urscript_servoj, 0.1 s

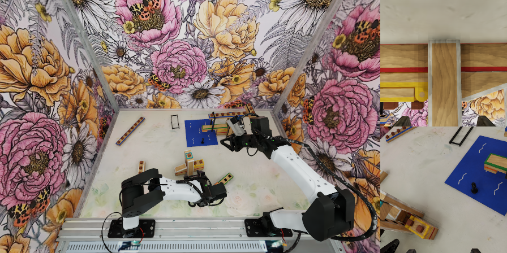R joints 15 76 63 -30 -33 -6, 330 -123 219, 45 68 -59, 66 -69 -30, 45. L joints -74 107 62 -43 -59 94, 226 35 77, 83 21 -51, -24 97 0, 54. Camera -124 54 866, 64 -1 -77, -1 -100 1
servoj([0.2602, 1.3299, 1.0969, -0.5321, -0.5728, -0.1024]) # right
rq_move(129) # right
servoj([-1.2945, 1.8667, 1.0879, -0.7461, -1.0309, 1.6367]) # left
rq_move(105) # left

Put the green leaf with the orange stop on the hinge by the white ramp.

servoj([0.3326, 1.3729, 1.1190, -0.6841, -0.5135, 0.2527]) # right
rq_move(105) # right
servoj([-1.3621, 1.7623, 1.2270, -1.1405, -1.0560, 1.4272]) # left
rq_move(103) # left
